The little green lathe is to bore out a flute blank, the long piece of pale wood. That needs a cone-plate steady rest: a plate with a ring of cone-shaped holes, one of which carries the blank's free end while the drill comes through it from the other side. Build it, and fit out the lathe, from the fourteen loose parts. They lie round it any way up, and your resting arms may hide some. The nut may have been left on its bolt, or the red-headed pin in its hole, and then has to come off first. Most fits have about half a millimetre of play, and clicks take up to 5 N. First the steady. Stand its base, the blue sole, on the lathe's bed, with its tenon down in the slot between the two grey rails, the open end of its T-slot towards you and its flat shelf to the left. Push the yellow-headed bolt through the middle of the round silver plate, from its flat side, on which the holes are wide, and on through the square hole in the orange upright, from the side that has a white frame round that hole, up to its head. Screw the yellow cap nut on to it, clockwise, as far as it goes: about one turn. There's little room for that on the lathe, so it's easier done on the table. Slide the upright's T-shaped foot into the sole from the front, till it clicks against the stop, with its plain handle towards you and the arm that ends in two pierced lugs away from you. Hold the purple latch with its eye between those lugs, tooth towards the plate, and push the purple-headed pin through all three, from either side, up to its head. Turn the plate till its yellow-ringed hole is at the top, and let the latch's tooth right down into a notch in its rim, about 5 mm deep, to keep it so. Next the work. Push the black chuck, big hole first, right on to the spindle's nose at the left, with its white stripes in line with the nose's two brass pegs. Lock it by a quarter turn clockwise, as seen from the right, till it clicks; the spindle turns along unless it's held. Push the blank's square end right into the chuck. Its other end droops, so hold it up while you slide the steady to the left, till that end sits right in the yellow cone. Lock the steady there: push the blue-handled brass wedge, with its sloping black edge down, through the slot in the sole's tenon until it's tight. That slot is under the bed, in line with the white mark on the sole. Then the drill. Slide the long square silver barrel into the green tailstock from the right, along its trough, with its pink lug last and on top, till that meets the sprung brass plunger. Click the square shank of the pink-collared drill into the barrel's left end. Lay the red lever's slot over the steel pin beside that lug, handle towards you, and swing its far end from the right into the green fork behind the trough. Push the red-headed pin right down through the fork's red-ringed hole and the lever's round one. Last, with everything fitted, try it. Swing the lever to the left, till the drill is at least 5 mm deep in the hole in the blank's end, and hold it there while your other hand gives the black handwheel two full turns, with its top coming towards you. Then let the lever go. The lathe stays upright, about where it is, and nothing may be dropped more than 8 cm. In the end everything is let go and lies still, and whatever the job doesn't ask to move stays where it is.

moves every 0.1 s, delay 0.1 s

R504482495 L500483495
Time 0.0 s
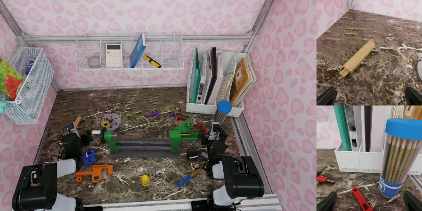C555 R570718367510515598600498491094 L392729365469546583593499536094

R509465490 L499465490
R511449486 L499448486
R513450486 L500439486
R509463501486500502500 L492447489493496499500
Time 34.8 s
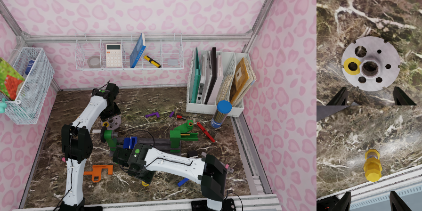C555 R484715301499600499593501463056 L431731388485598514583505555063

R502499500 L503485494501497496500
L504486494501498496500
L505486495501498496500
L505486496501498496500
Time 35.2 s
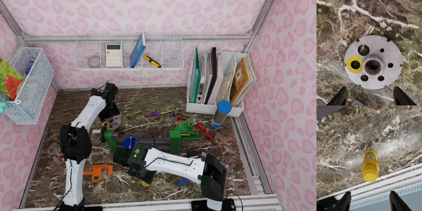C555 R484715301500600499593499463056 L431730387486598513583505556063

L504487498502498497500
L503490499
L502495500
hold
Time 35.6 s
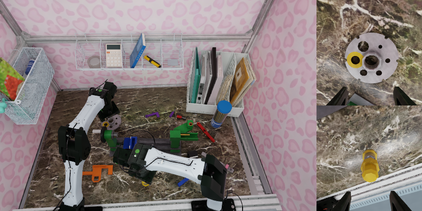C555 R485715301500600499593499463056 L432727386488598514582501558063

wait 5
R500503501500494501500
R500507501501488501500
R501511502501482501500
R502515502500479500500
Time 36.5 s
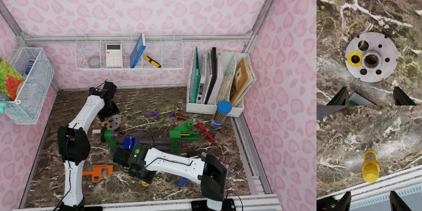C555 R485716301500600499594500467056 L432726386488598514581501558063

R502514502500477501500
R501514503500477501500
R501515503500483501500
R500515503500489501500
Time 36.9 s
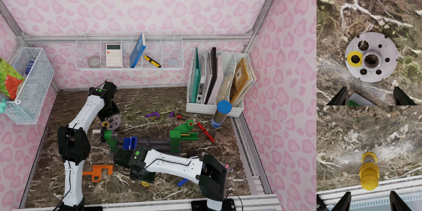C555 R485720301501600499599499486056 L432726386488598514581501558063

R500515503500493501500
R500514503500496501500
R500511503
R500512503
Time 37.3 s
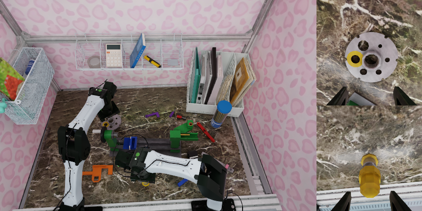C555 R485723301501600500600499492056 L432726386488598514581501558063

R500513502
R501515502
R502513502
R501509502
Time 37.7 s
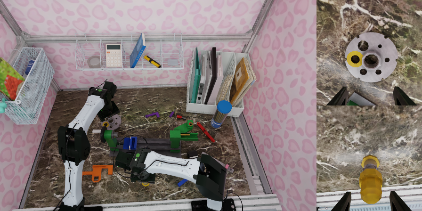C555 R485725301500600500600500492056 L432726386488598514581501558063

R501507502
R502506502
R502506502
R502506502
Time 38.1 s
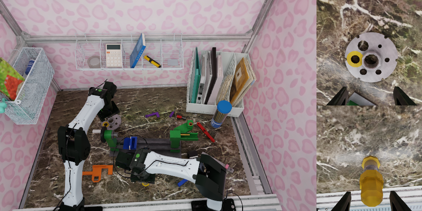C555 R485725301500600500600500493056 L432726386488598514581501558063

R502505501
R501504501
R501502500
hold
